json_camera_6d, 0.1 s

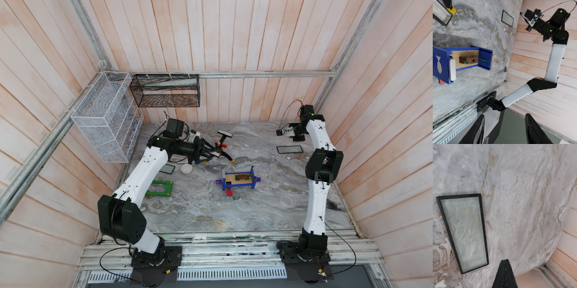R 432 -42 1053, -5 27 96, -5 -96 27, 0. L -19 40 748, 87 19 46, 45 -71 -54, 44. Camera 880, 0 -63 -78
{"right": {"position": [0.432, -0.042, 1.053], "rotation": [-0.998, 0.031, -0.060, -0.046, -0.962, 0.271], "gripper": 0.000}, "left": {"position": [-0.019, 0.040, 0.748], "rotation": [-0.226, -0.676, 0.701, 0.445, -0.712, -0.543], "gripper": 0.044}}

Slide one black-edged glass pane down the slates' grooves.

{"right": {"position": [0.442, -0.039, 1.071], "rotation": [-0.999, 0.041, -0.020, -0.045, -0.967, 0.253], "gripper": 0.000}, "left": {"position": [-0.019, 0.040, 0.748], "rotation": [-0.227, -0.677, 0.700, 0.445, -0.711, -0.544], "gripper": 0.044}}
